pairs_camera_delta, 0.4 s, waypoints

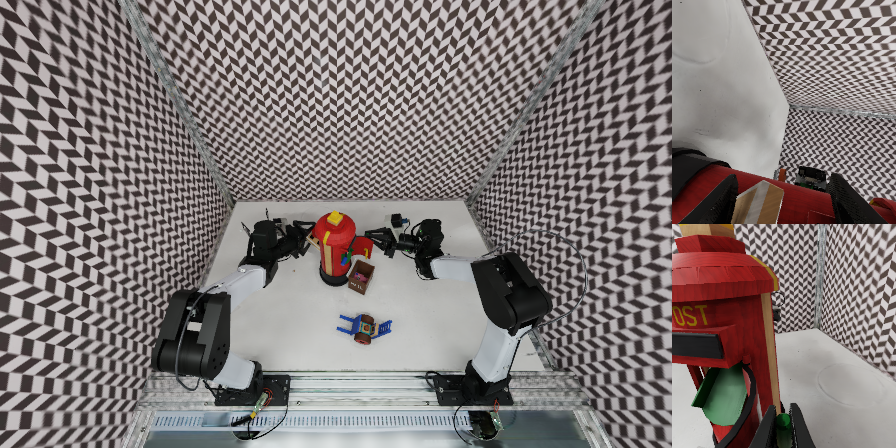R 106 36 753, -97 -19 16, 25 -76 61, 11. L -83 28 780, 69 -36 63, 18 -76 -63, 65. Camera 797, -1 -63 -78

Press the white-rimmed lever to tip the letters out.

R: position x=+0 y=+0 z=+0 rotation rx=+0.2 ry=+0.3 rz=+0.2 grip=-5 | L: position x=+0 y=-4 z=-11 rotation rx=+0.5 ry=+0.3 rz=-0.4 grip=+1
